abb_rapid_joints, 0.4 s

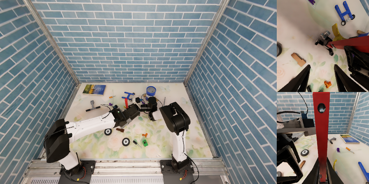R joints 23 121 53 65 -68 -3, 347 9 133, -1 100 -1, 100 1 -1, 16. L joints -56 103 77 -47 -24 -93, 275 19 105, 49 1 -87, 56 -76 31, 58. Camera -53 -58 801, 64 -1 -77, -1 -100 1
T_ROB_R: MoveAbsJ [22.7,120.9,53.0,65.2,-67.8,-2.6], vmax, fine, tool0;
T_ROB_R: g_MoveTo 15.9;
T_ROB_L: MoveAbsJ [-56.0,102.7,76.8,-47.4,-24.1,-92.7], vmax, fine, tool0;
T_ROB_L: g_MoveTo 58.0;

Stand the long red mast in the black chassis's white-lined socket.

T_ROB_R: MoveAbsJ [22.7,122.7,52.8,67.6,-67.8,-2.5], vmax, fine, tool0;
T_ROB_R: g_MoveTo 0.0;
T_ROB_L: g_MoveTo 58.9;
